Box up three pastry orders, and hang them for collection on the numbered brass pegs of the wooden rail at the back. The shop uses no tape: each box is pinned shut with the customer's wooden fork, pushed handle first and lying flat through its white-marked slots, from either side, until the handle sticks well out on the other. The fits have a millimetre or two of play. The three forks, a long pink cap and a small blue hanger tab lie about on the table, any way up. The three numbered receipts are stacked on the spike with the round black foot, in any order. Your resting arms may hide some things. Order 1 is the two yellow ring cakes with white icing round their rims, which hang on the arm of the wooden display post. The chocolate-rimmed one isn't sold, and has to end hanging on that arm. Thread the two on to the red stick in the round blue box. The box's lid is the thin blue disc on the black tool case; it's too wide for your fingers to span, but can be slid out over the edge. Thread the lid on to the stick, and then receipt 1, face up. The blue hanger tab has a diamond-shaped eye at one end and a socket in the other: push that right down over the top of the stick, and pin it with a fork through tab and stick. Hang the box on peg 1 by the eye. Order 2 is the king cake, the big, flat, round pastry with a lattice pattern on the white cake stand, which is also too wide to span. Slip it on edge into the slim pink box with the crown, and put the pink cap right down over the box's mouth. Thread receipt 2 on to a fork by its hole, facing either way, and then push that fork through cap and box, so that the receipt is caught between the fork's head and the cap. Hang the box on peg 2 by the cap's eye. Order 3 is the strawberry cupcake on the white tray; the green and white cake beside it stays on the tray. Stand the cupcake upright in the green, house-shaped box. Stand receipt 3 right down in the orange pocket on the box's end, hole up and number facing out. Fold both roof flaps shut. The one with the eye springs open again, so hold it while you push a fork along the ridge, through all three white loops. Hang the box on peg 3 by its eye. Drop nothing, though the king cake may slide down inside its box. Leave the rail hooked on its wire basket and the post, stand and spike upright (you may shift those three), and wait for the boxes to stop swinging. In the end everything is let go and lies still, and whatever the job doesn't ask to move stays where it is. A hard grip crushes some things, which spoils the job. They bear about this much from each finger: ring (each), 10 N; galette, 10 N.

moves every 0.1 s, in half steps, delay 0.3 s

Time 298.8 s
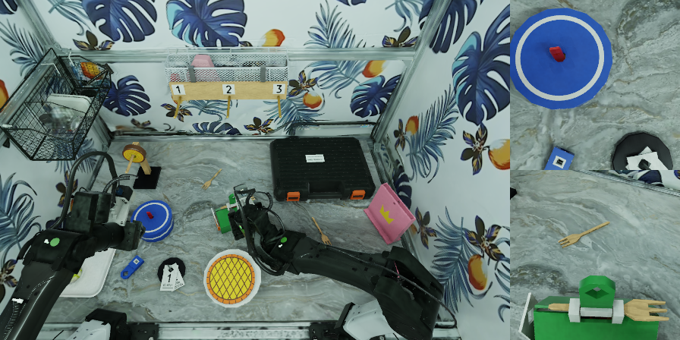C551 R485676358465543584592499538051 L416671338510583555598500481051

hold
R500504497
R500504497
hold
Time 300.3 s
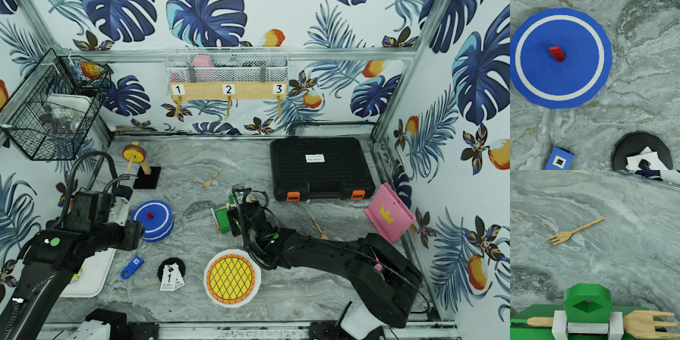C551 R483686365468545583593497537051 L416671338510583555598500481051

R475488530505498509500
R480488523503498508500
R481488520505498506500
R481488520505498506500
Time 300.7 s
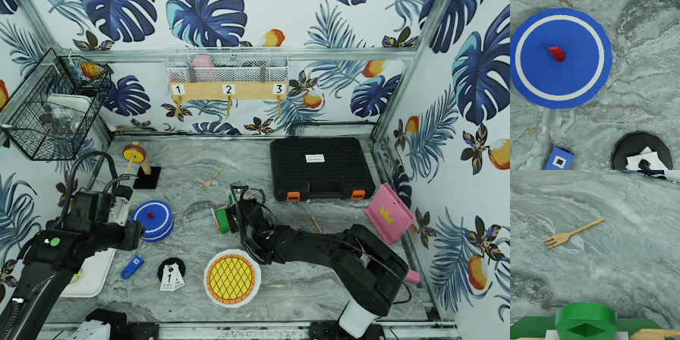C551 R481689369468544584593497537051 L416671338510583555598500481051

R480490523505498506500
R483488521503498508500
R484486518503498508500
R485486517502498506500
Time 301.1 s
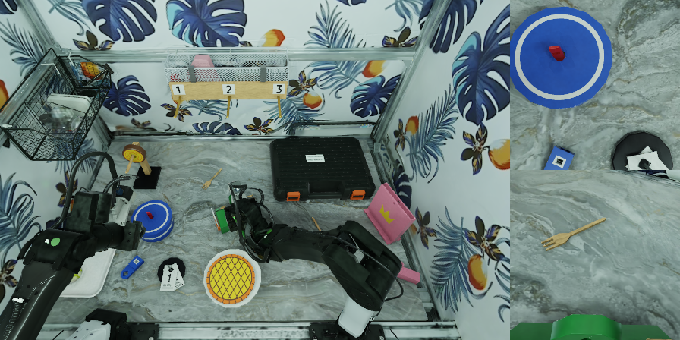C551 R481691371468544584593497537051 L416672338510583554598500481051

R484484515502498506500
R484484512504498505500
R486484511504500505500
R486484511504500505500
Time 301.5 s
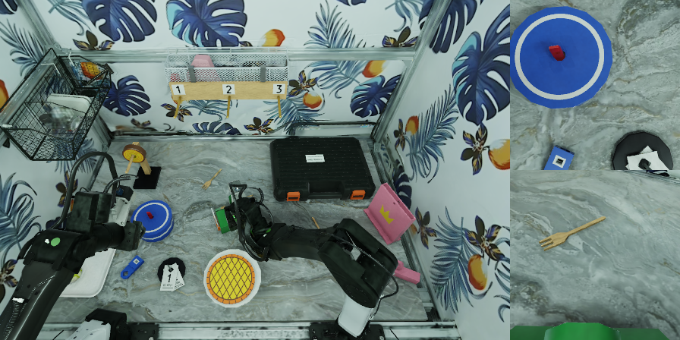C551 R480692372468544584593497537051 L416672338510583554598500481051

R486484511504500505500
R486482511504500505500
R489484509504500505500
R492490503
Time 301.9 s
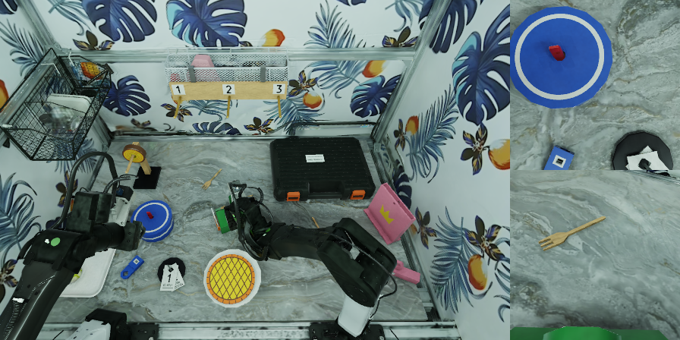C551 R480692372468544584593497537051 L416672338510583554598500481051

R497498500
hold
hold
R500500500498500501494
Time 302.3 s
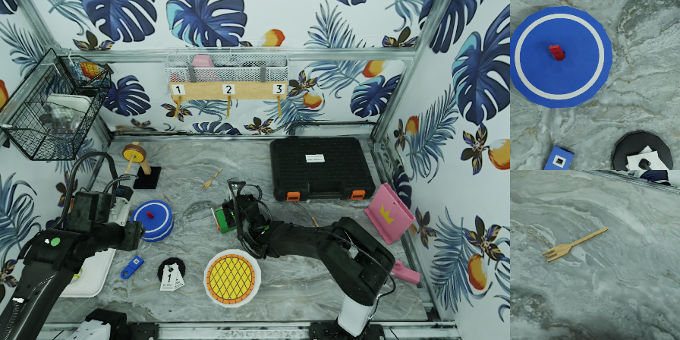C551 R479690374467542584593499537051 L416672338510583554598500481051

R500500500498500501494
R500500500500500500488
R499500498500498500488
R500500500500500500488
R500500500500500500488
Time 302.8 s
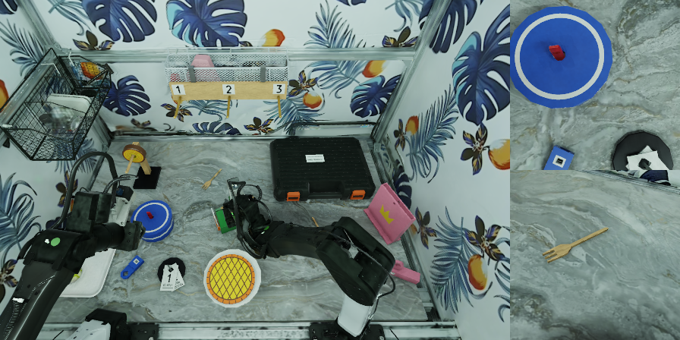C551 R479690374467542584593499537042 L416672338510583554598500481051

R500500500500500500488
R500500500500500500490
R500500500500500500494
R500500500500500500494
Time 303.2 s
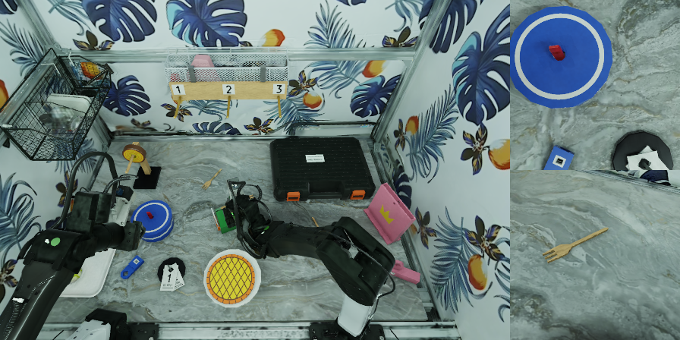C551 R479690374467542584593499537030 L416672338510583554598500481051

R500500500500500500494
R500500500500500500504
hold
hold
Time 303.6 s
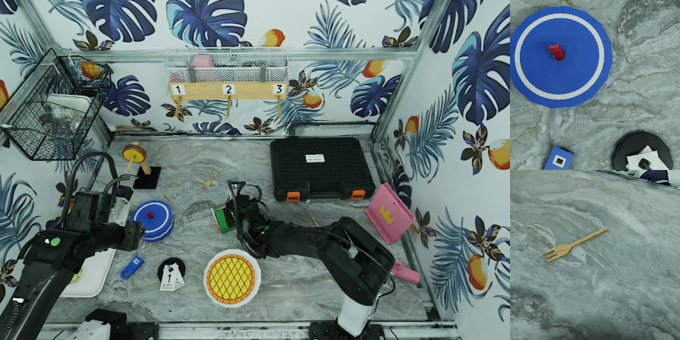C551 R479690374467542584593499537030 L416672338510583554598500481051

R503488495499500498500
R505474491499500496500
R512458493495502494500
R521442494494504492500
R532416508499508496500
R540390522504510502500
R558378541508518507500
R574376551509522508500
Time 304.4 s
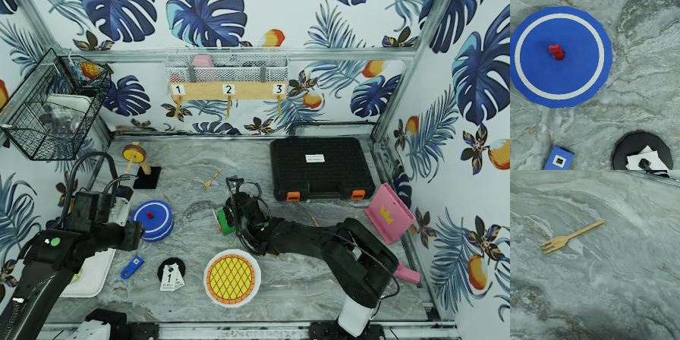C551 R480688373470549582593495537030 L416672338510583554598500481051

R581384554508524507500
R584394551507524505500
R580410549504524502500
R575422550503524500500
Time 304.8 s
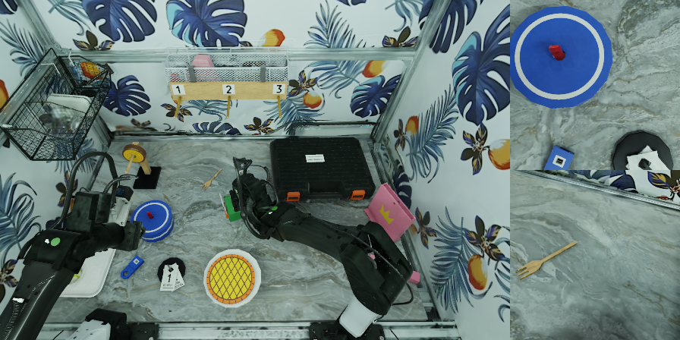C551 R489674381478547585596496527030 L416672338510583554598500481051

R556438535503518500500
R558434538504518502500
R565432543504520502500
R571422554505522503500
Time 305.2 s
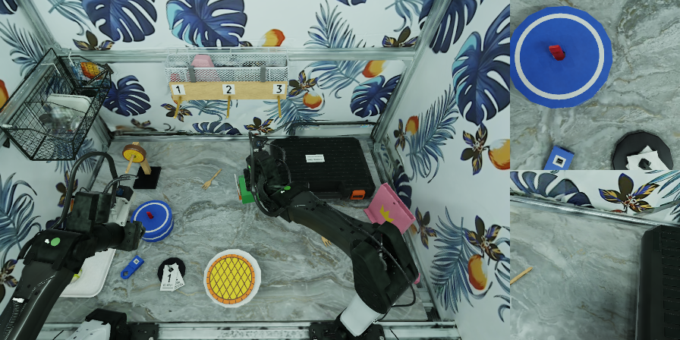C551 R501664390488547587599496516030 L416672338510583554598500481051

R571412561507522505500
R554418559509516505500
R539432559511512507500
R519456544508506504500
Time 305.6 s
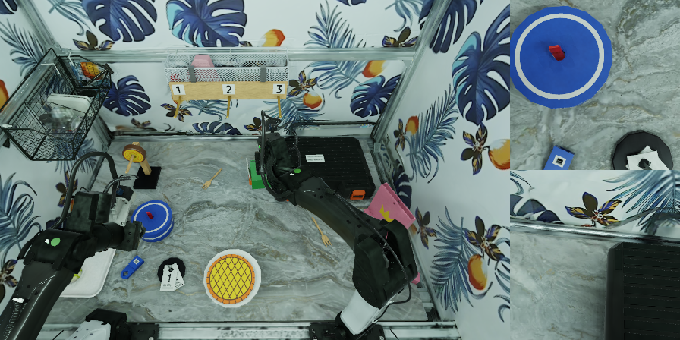C551 R511655399497547588600496506030 L416672338510583554598500481051

R508472529505502503500
R502478519
R501472517507500502500
R503466513508500504500
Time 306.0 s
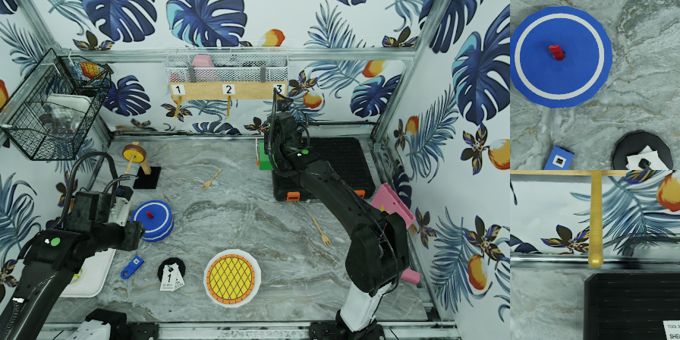C551 R515650407501545589600498500030 L416672338510583554598500481051

R506462513510502503500
R504462512510502503500
R506464511510502503500
R506468508510502503500
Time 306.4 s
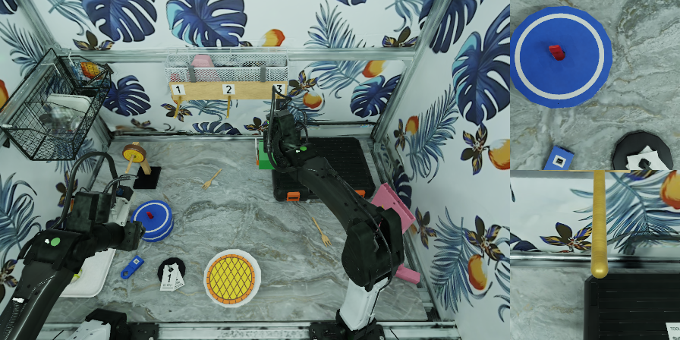C551 R515651409501546589600498500030 L416672338510583554598500481051

R507468505510502503500
R507468505510500503500
R505468503510500503500
R505468503510500503500
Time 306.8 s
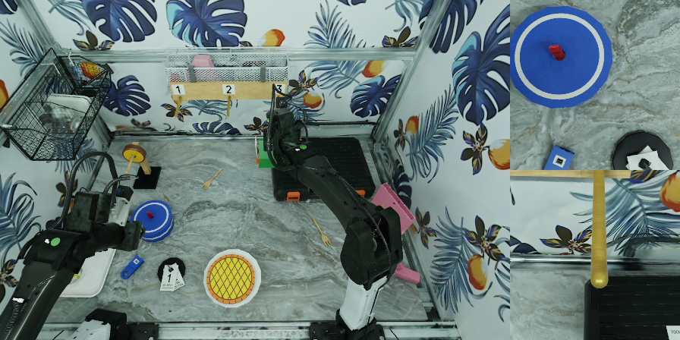C551 R515650409501546589600498500030 L416672338510583554598500481051

R502468503510500503500
R500470503508500504500
R500470503508500504500
R501474502508500504500
R500484500
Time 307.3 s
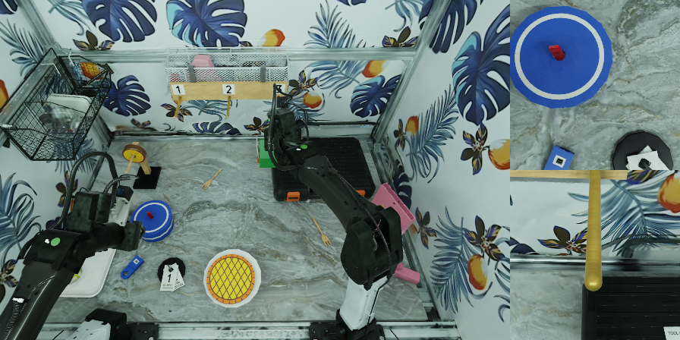C551 R516650410501546589600497500030 L416672338510583554598500481051

R502490499
R502494496
R502496496
R502496496
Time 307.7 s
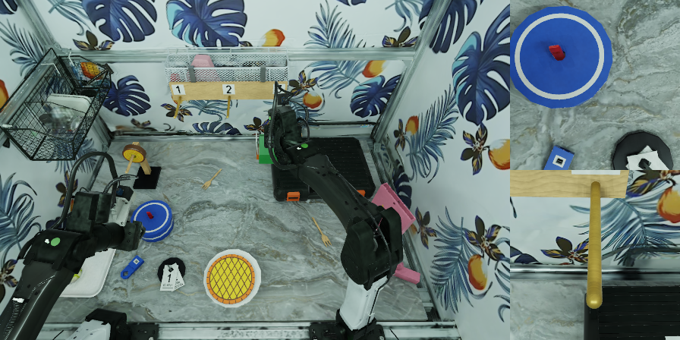C551 R515647411501543590600499500030 L416672338510583554598500481051

R502496496
R502498496
hold
R500506497
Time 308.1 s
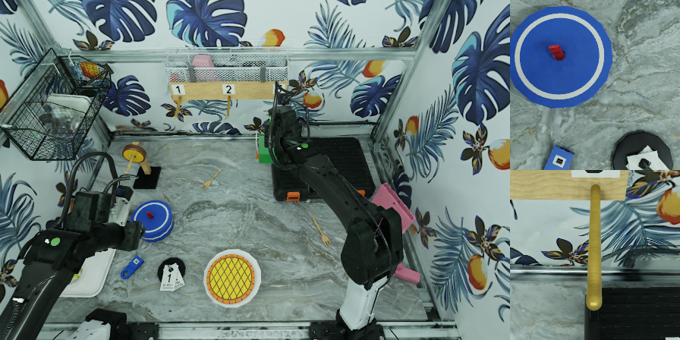C551 R516646411501542591600499500030 L416672338510583554598500481051

R500508500
R500510500
R500510500
R500510503
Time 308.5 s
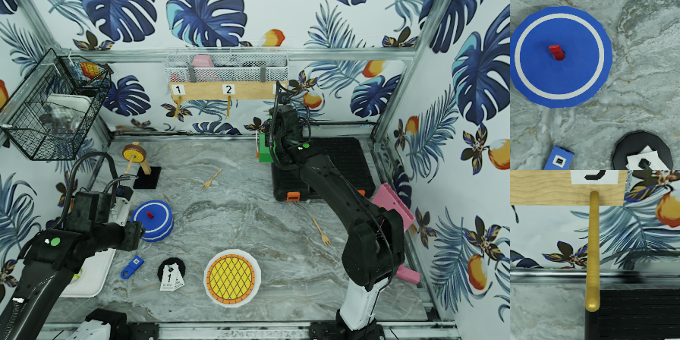C551 R516645410501542591600499500030 L416672338510583554598500481051

R499510506
R500508513
R499506518
R496506518
R495506522
R493508526
R493512526
R494514525495500497500
R495514522495500497500
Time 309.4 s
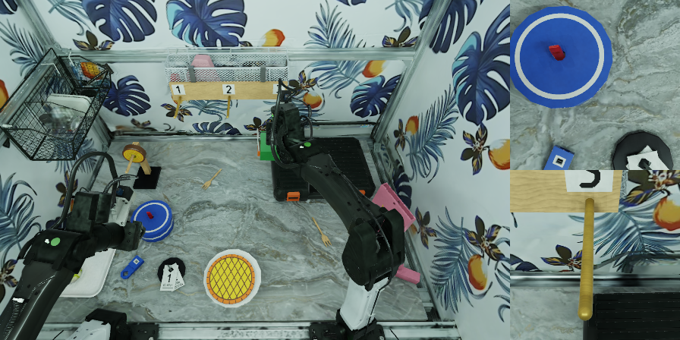C551 R516644412501541591600500499030 L416672338510583554598500481051

R494514518
R494516515
R494520512493500498500
R494520512493500498500
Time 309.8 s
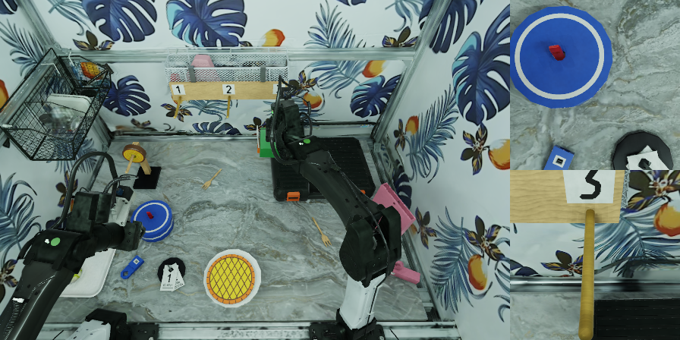C551 R516643414501540592600500499030 L416672338510583554598500481051

R494520512493500498500
R494520512
R495518509
R498514504
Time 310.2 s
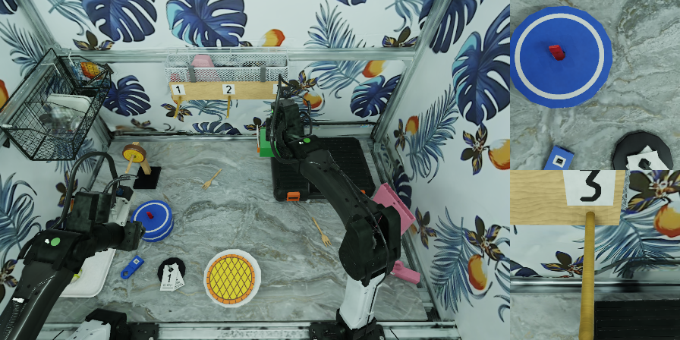C551 R516643414501541591600500499030 L416672338510583554598500481051

R498506501
hold
R500494500
R500496500
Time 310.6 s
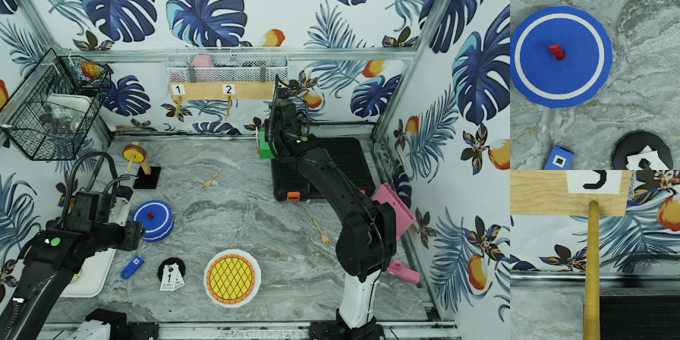C551 R516646415501543590600498499030 L416672338510583554598500481051

hold
hold
R500500503
R499500506
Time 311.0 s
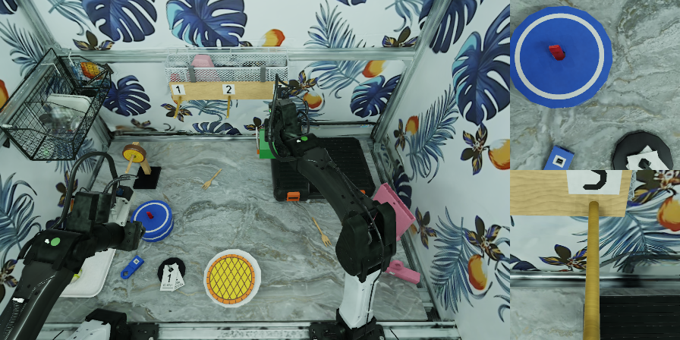C551 R516646415501543590600498499030 L416672338510583554598500481051

R499500511
R500500516
R501500517
R501502517
R501504517
R500506516
R500504513
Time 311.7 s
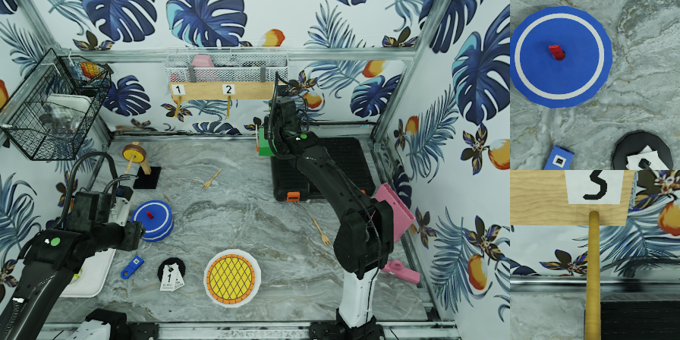C551 R516645418501542591600499499030 L416672338510583554598500481051

R500502510
R501500507
R501500504
R500498503
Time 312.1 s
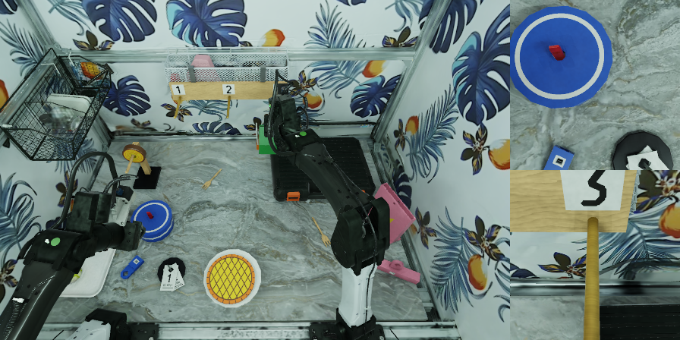C551 R516646420501543590600499499030 L416672338510583554598500481051

hold
hold
R499500506
R499502511
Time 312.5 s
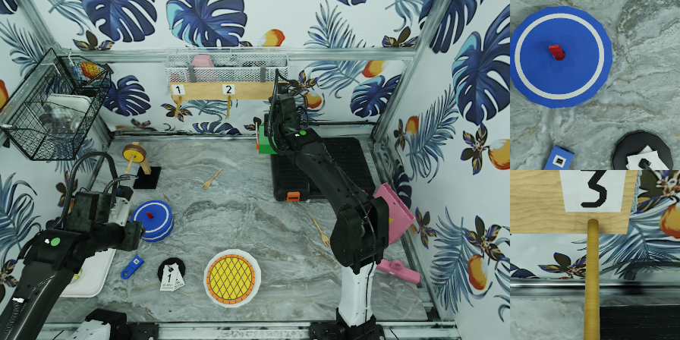C551 R516646420501543590600499499030 L416672338510583554598500481051

R499506518
R499506521
R499508518
R498508517
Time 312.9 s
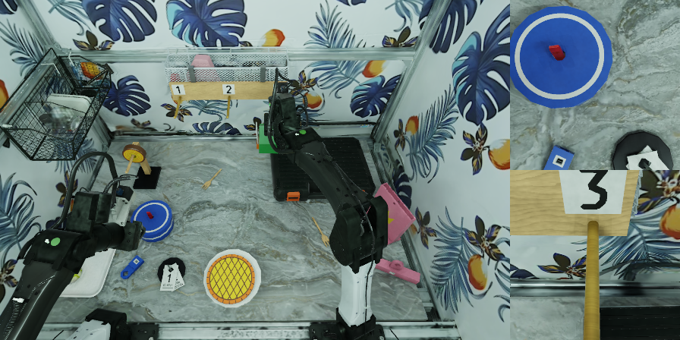C551 R516646422501543590600499499030 L416672338510583554598500481051

R500508516
R500506516
R500506513
R500506513
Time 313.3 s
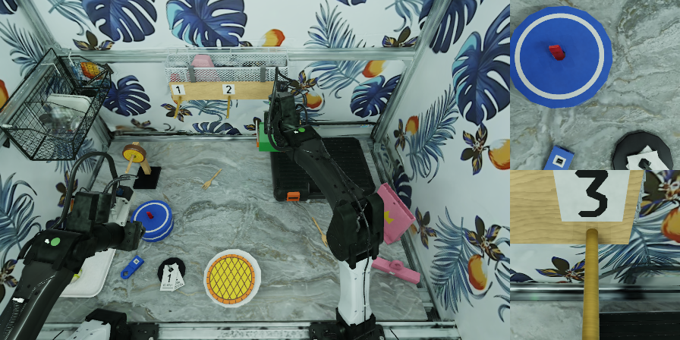C551 R516647424501543590600499499030 L416672338510583554598500481051

R499504508500498500518
R498502504500498500518
R498506501500500500512
R499520498
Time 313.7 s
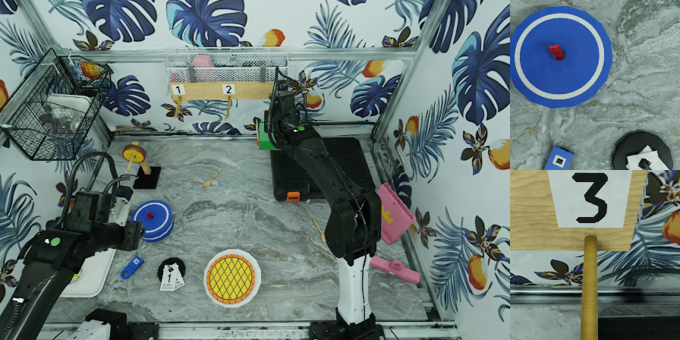C551 R516647426501543590600499499035 L416672338510583554598500481051

R499526496492500496500
R499530496492498496500
R499530496492500496500
R499528496492500496500
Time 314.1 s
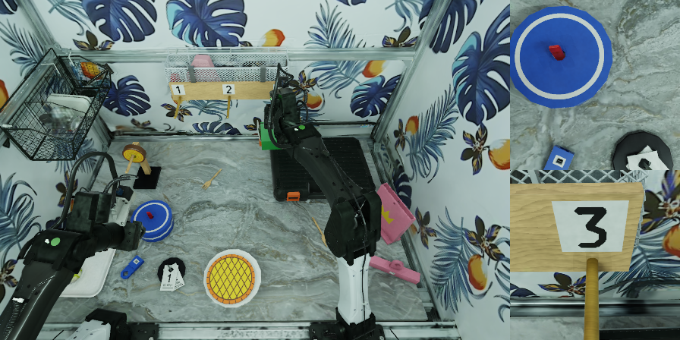C551 R516644427501539592600501499047 L416672338510583554598500481051

R499528496492500496500
R499524496492500496500
R500520497493500498500
R502514499
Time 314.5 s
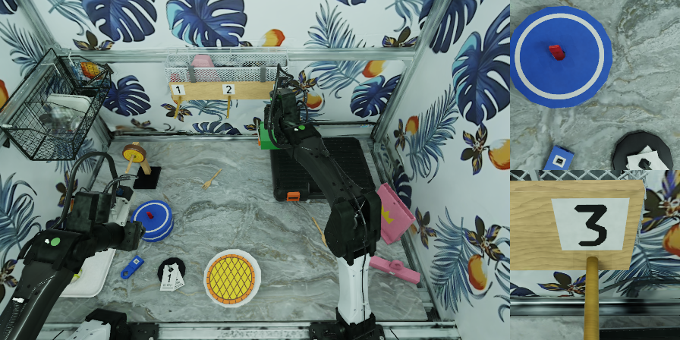C551 R516645427501540592600500499047 L416672338510583554598500481051

R500510500
R500508500
R498504501
hold
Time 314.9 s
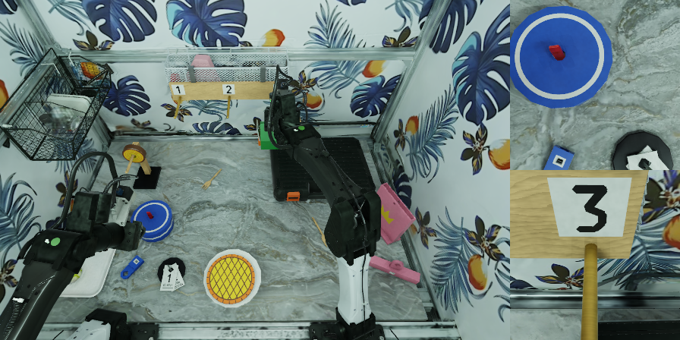C551 R516647427501542591600499499047 L416672338510583554598500481051

hold
hold
hold
hold
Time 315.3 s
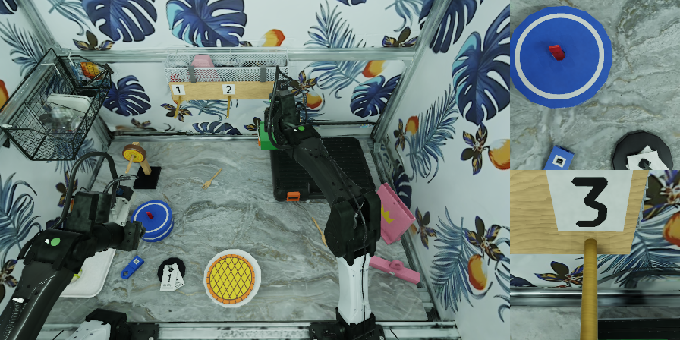C551 R516648427501543590600499499047 L416672338510583554598500481051

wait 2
R501492489 L503514485489492499505
R501490479504502502500 L505530471478484497505
R502492460 L515552455465482497500
R504480443506502501500 L521566445458484498500
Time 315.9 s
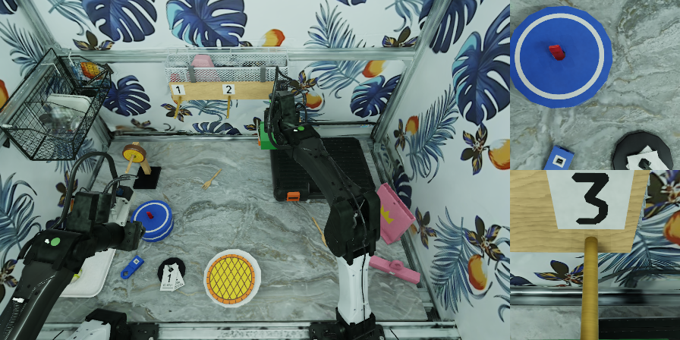C551 R516648427501543590600499499047 L416672337510584554598500482053

R502472445 L516560452462486500500
R498472446 L517556451462486500500
R495470448505500503500 L526550452460486498500
R498466448505500503500 L535554447456486496500
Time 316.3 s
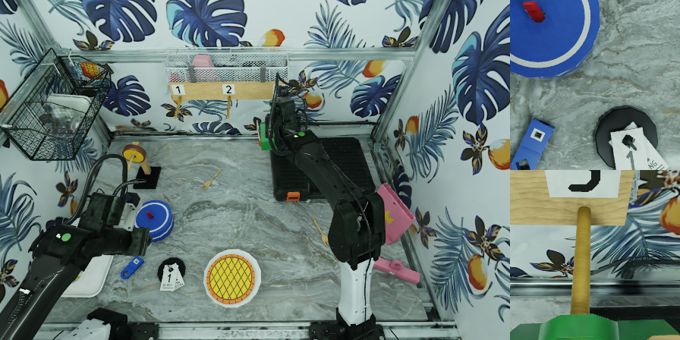C551 R517651421503545589600497498047 L420680331510592538599495487055

R497454454509500505500 L538556445453484496500
R500452464509502505500 L536558449455486495500
R500458472509502505500 L532554454461488495500
R498462478509500505500 L524544463469490496500
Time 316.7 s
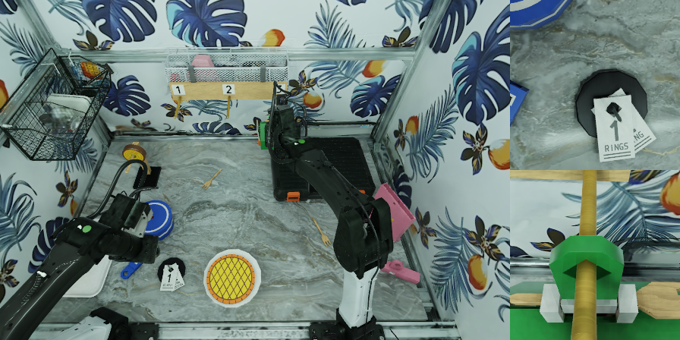C551 R516653415502547588600496499047 L425687325509597520599492492055

R498468481508500504500 L519538472480494498500
R498464484508500504500 L515534483486496498500
R497458487509500505500 L511532489490498500500
R497458487509500505500 L509524493493498501500
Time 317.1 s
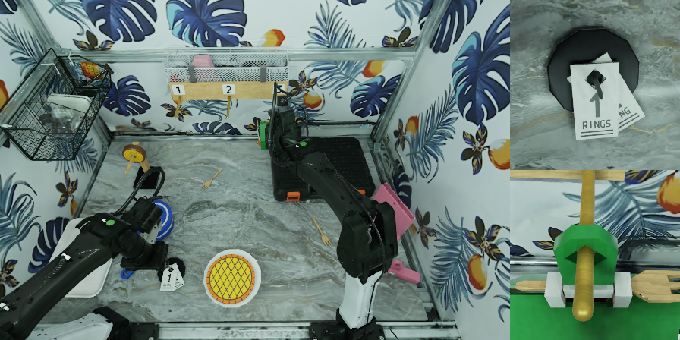C551 R517653413503547588600496499047 L429695320510599505600490497055

R497458487509500505500 L507522492
R499462488509500505500 L504520489
R499474493507502502500 L501522489493500501500
R500490497 L501518489493500501500
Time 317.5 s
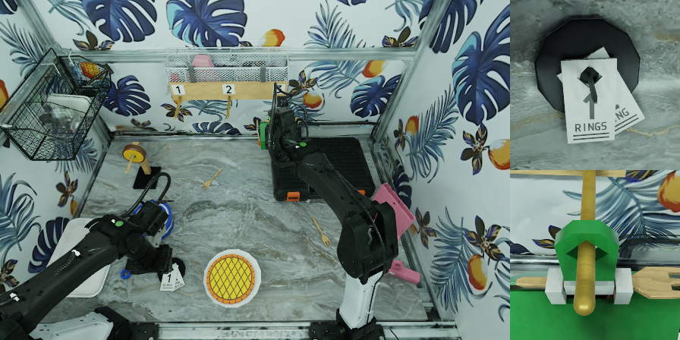C551 R516651413502546589600497499047 L430699320510599502600490498055

R500504503 L501516489494500502500
R500510503 L498516484492500503500
R500508503 L498512484492500503500
R498508504 L497510487494500502500
